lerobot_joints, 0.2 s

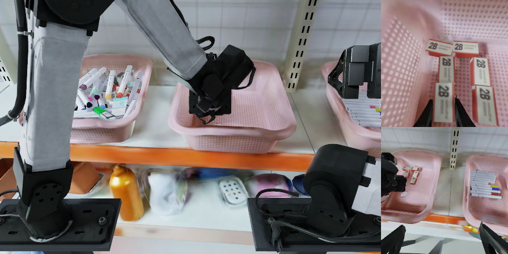R joints 55 8 53 -91 42 36, 108 -271 234, 84 3 -54, 3 -100 -1, 92. L joints -53 114 58 2 -37 -40, 346 -50 28, 77 1 -64, 0 -100 -1, 25. Camera -246 -16 425, 78 2 -62, 1 -100 -2
{"right_j1.pos": 54.7, "right_j2.pos": 8.5, "right_j3.pos": 52.5, "right_j4.pos": -91.0, "right_j5.pos": 42.1, "right_j6.pos": 36.4, "right_grip.pos": 100, "left_j1.pos": -52.6, "left_j2.pos": 114.2, "left_j3.pos": 57.5, "left_j4.pos": 1.5, "left_j5.pos": -37.5, "left_j6.pos": -39.8, "left_grip.pos": 27}

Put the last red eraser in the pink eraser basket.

{"right_j1.pos": 54.7, "right_j2.pos": 8.5, "right_j3.pos": 52.5, "right_j4.pos": -91.0, "right_j5.pos": 42.1, "right_j6.pos": 36.4, "right_grip.pos": 100, "left_j1.pos": -52.7, "left_j2.pos": 113.9, "left_j3.pos": 56.9, "left_j4.pos": 1.4, "left_j5.pos": -36.9, "left_j6.pos": -39.8, "left_grip.pos": 18}
